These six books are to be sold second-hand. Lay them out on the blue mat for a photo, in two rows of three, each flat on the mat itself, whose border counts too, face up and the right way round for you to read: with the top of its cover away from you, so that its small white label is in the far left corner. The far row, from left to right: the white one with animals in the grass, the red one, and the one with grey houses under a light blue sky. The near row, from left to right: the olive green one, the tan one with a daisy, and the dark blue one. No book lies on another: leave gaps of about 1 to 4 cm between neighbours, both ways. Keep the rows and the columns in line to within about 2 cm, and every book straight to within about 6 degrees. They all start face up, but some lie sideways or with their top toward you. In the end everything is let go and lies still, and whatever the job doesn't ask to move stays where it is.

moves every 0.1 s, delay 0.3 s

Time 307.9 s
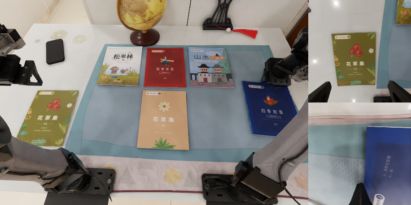C559 R608636354502596529489529405000 L403594328503597525600498494092

R494499462488501501500
R494499463488501501500
R494499464488501501500
R494499466489501501500
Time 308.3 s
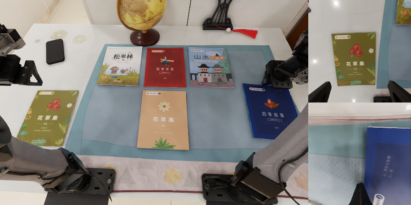C559 R608636352502596528490528405000 L403594328503597525600498494092

R495499467489500501500
R495499469489500501500
R495499472489500501500
R495499472489501501500
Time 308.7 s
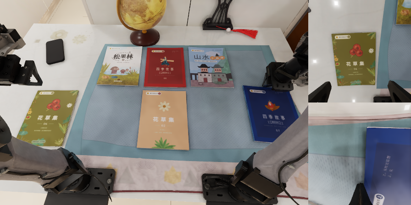C559 R607636349502596527490527404000 L403594328503597525600498494092

R495499472489501501500
R495499472490501501500
R495499473490501501500
R495499477491501502500
